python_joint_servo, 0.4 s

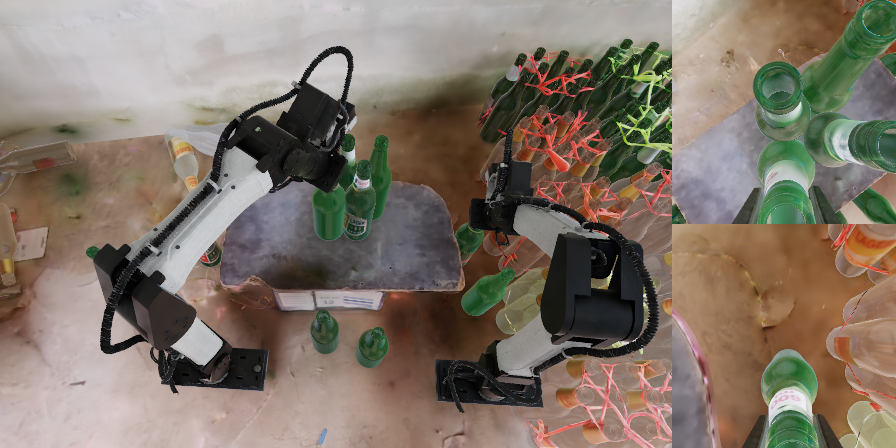R joints -3 96 51 -18 1 0, 372 -301 28, 45 -3 -89, -5 -100 1, 28. L joints -33 92 96 -61 -1 -2, 336 62 249, 47 -28 -84, -52 -85 -1, 30. Camera -99 26 871, 45 2 -89, 6 -100 0
right.servo_j([-0.045, 1.677, 0.892, -0.322, 0.016, -0.003])
right.gripper.move(0.028)
left.servo_j([-0.583, 1.600, 1.668, -1.063, -0.025, -0.027])
left.gripper.move(0.030)

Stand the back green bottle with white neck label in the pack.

right.servo_j([-0.049, 1.575, 1.064, -0.604, 0.012, -0.006])
right.gripper.move(0.000)
left.servo_j([-0.579, 1.608, 1.698, -1.089, -0.019, -0.028])
left.gripper.move(0.052)
